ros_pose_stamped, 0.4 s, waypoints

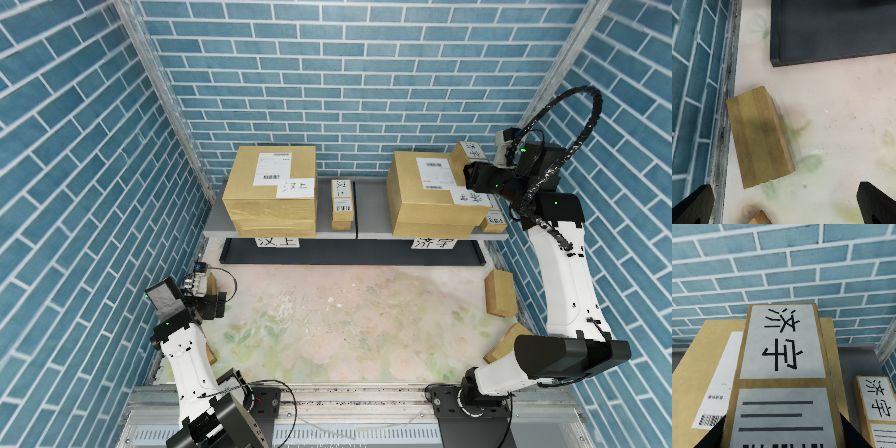R 451 -306 437, 92 8 -39, 4 -99 -10, 60. L 243 429 143, 69 14 -71, 1 -98 -19, 91. Camera -103 70 881, 64 -2 -77, -1 -100 2
right_pose: {position: {x: 0.4511, y: -0.3059, z: 0.4369}, orientation: {x: -0.834, y: 0.009, z: -0.549, w: 0.052}}
right_gripper: {position: 0.0596}
left_pose: {position: {x: 0.2434, y: 0.4295, z: 0.1435}, orientation: {x: -0.925, y: 0.033, z: -0.368, w: 0.090}}
left_gripper: {position: 0.0913}

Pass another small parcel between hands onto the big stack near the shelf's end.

right_pose: {position: {x: 0.4504, y: -0.3138, z: 0.4172}, orientation: {x: -0.846, y: 0.001, z: -0.533, w: -0.002}}
right_gripper: {position: 0.0192}
left_pose: {position: {x: 0.2525, y: 0.4713, z: 0.1178}, orientation: {x: -0.962, y: -0.149, z: -0.224, w: 0.041}}
left_gripper: {position: 0.0923}
